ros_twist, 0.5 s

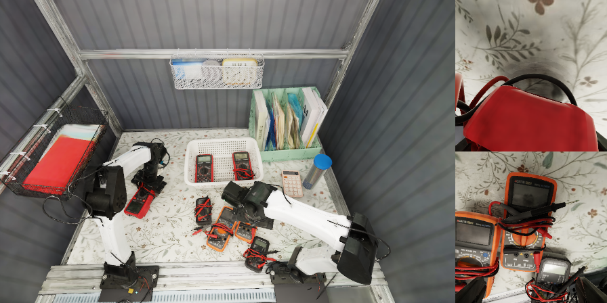R 161 -146 133, 20 -9 -97, -28 -96 3, 87. L 333 300 48, -18 32 -93, -33 -91 -25, 81. Camera -119 -49 873, 63 -1 -78, -3 -100 0

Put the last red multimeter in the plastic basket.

right_twist: {linear: {x: -0.131, y: -0.012, z: -0.036}, angular: {x: 0.05, y: 0.12, z: -0.13}}
right_gripper: {position: 0.087}
left_twist: {linear: {x: 0.000, y: 0.001, z: -0.021}, angular: {x: 0.00, y: 0.00, z: -0.01}}
left_gripper: {position: 0.040}
